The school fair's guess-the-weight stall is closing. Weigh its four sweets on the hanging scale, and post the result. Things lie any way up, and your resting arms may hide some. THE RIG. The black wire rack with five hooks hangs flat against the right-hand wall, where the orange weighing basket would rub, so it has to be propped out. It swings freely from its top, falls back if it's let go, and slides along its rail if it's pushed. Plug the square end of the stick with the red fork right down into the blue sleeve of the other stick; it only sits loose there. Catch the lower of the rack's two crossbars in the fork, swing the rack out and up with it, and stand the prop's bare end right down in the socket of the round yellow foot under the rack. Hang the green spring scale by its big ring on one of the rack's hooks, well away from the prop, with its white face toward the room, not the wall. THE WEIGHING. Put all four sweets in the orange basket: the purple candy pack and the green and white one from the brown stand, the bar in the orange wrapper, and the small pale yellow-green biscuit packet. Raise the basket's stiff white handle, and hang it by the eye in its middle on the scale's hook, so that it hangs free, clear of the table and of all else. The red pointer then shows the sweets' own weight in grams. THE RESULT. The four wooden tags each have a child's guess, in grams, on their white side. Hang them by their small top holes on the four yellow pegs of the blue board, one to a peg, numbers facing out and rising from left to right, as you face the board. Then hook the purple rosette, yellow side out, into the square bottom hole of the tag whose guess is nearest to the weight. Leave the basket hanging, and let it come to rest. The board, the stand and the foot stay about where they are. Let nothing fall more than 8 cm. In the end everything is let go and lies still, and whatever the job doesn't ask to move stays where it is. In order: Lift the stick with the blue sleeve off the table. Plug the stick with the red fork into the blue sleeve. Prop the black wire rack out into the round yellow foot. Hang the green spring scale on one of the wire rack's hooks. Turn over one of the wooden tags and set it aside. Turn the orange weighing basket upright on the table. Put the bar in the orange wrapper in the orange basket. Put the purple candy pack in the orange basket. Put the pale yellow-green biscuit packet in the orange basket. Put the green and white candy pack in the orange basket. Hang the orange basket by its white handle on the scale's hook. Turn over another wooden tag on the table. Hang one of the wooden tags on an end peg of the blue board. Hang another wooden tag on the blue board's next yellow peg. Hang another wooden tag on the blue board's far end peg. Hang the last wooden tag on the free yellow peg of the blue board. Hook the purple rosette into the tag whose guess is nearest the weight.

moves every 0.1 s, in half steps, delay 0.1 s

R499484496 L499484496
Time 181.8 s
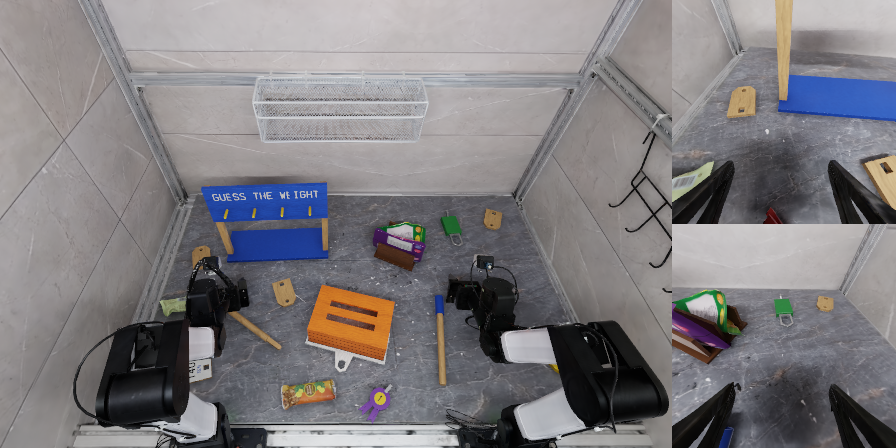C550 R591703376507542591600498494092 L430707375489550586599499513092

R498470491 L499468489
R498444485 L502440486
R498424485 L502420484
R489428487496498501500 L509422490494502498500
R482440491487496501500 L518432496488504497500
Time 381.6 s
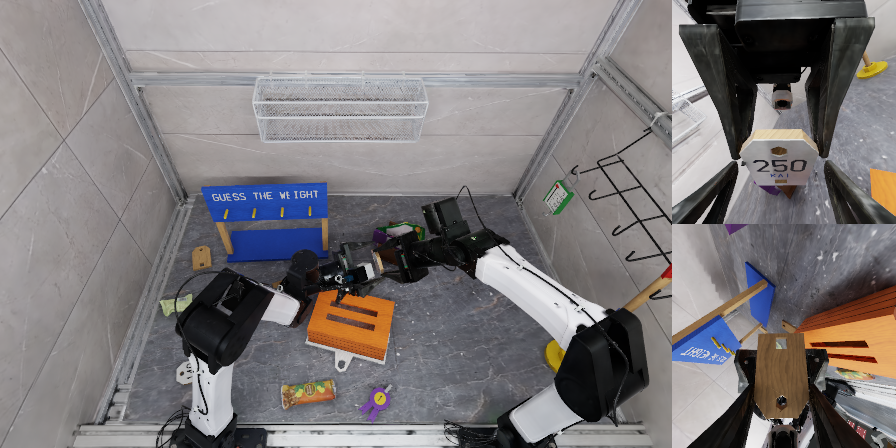C550 R527670366429565528528561426051 L530678370594499535527563427085

hold
hold
hold
L500498500502500499460
L500498500502500499460
L500496500502500499460
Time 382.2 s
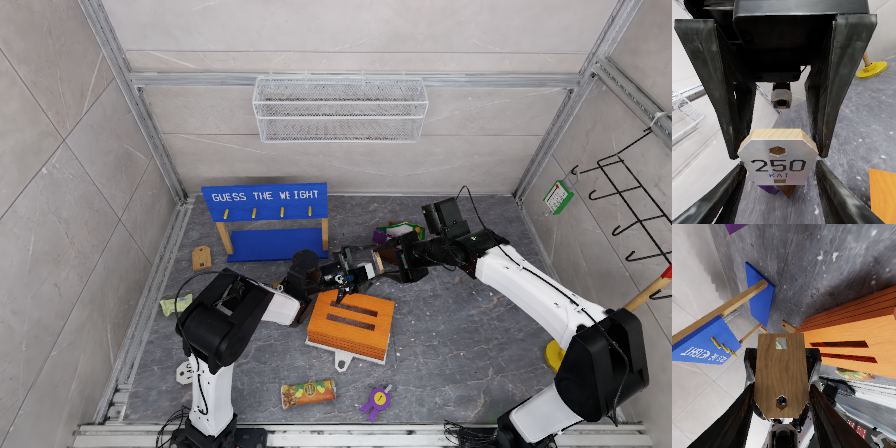C550 R527671366429565528528561426051 L530678371594499535528562427051

L500496500502502499460
L500496500502500499460
L500496500502500499460
hold
hold
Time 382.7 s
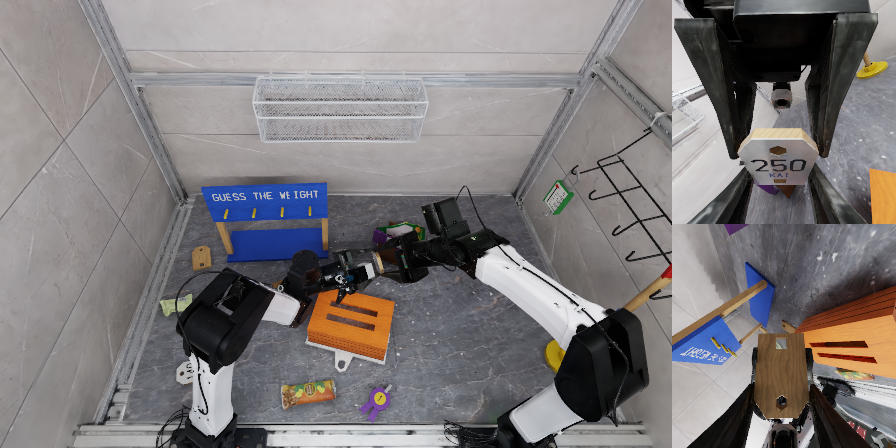C550 R527671366430565528528561426051 L530678371594499535528562427051

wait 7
R500500500499500502514
R500500500499500502514
R500500500499500502513
hold
R516486496 L500504500
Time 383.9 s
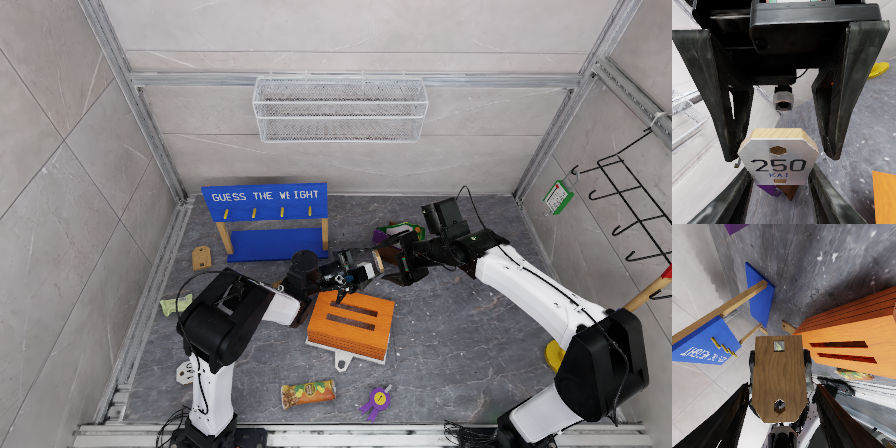C550 R527671366430565528528561426064 L530677371594498535528563428051

R533474492 L500506500
R554458485500502500500 L501504498
R572440478 L500504500
R562434475 L500504500
R537444479 L487514517490494506490
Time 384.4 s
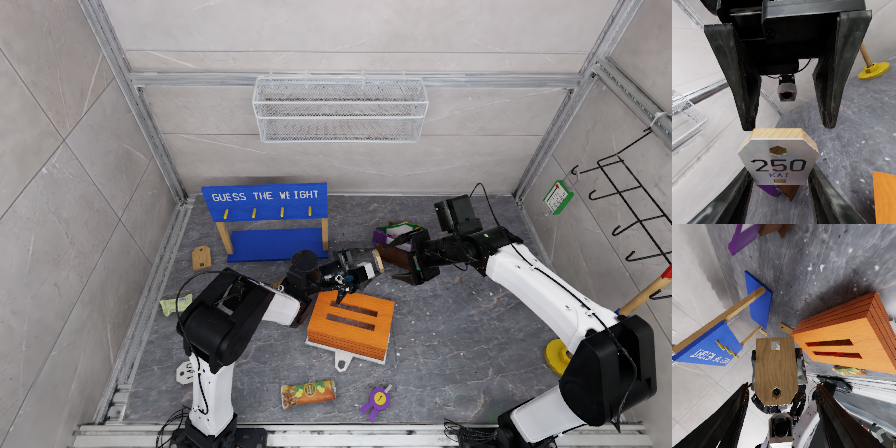C550 R536666365430566529526560424064 L530677371594498535528563428051

R515468481502494501500 L474522537484486512490
R506486485498494499500 L457532553476478519490
R505488489 L441534567472470521490
R504486493 L449518553479474517490
R503486495 L444516547479474517490
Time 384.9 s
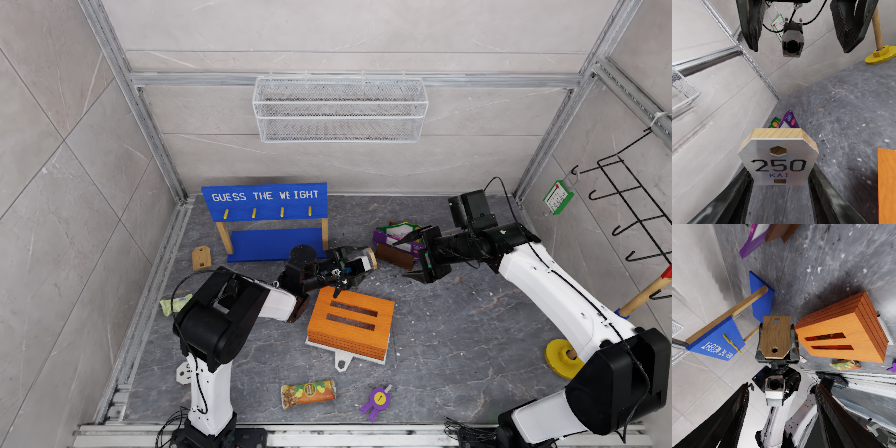C550 R537664363430566528527560425064 L524685379588513545531555423051

R503488497 L441518544476474519490
R503490497 L449512536481478516490
R502494499 L439514536478476519490
R502496501 L432518532476474521490
R502496501 L442510524481480518490
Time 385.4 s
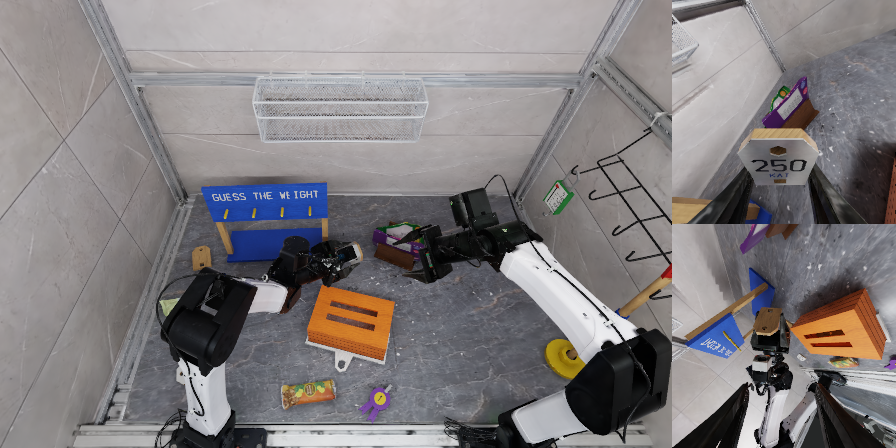C550 R537663363430566527528560425064 L514691385579530553536547420051

R502496501 L432512521480476520490
R500496500 L426516515475476522490
R500496500 L437510510481480518490
L428510508478478519490
L421514500475478522490
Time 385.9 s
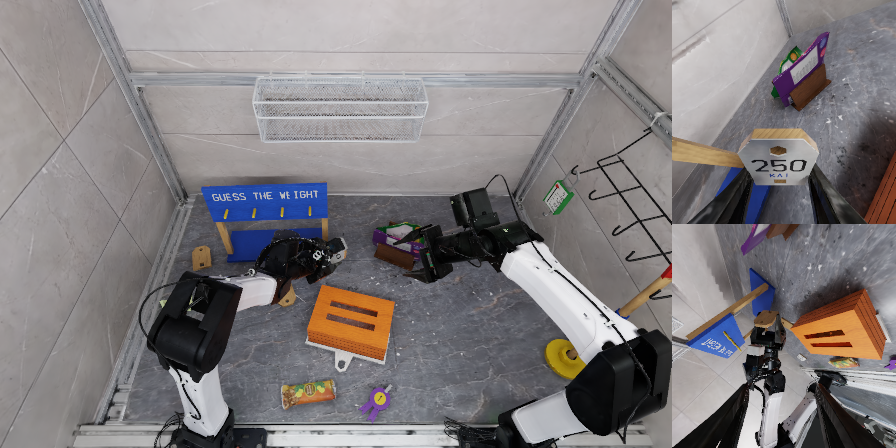C550 R538662363430566527528561425064 L502697388567547558543540419051

L434510499478482519490
L427508493478480521490
L421510485474480522490
L430508484476482519490
L423506478476482521490
